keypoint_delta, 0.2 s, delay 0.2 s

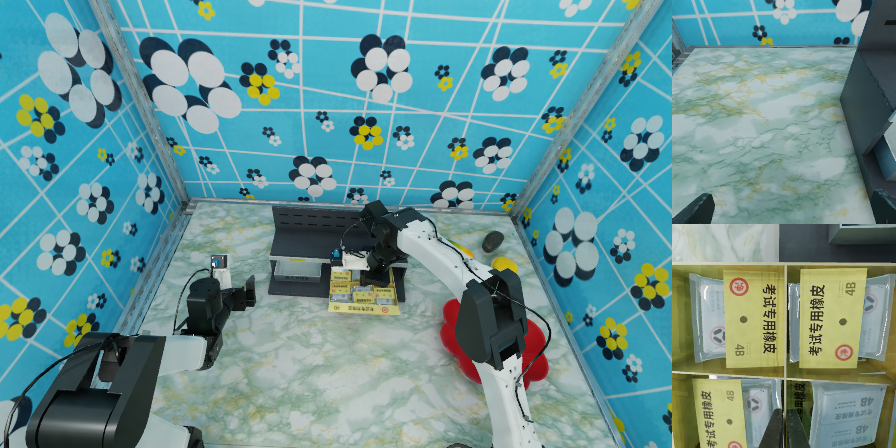R 94 718 446, -27 96 -1, 4 2 100, 2. L -244 715 448, 1 40 92, 100 -1 0, 93. Camera 797, 2 74 67, 100 -3 0

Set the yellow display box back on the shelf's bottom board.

R500509524505502504504502495 L500500500500500500500500500
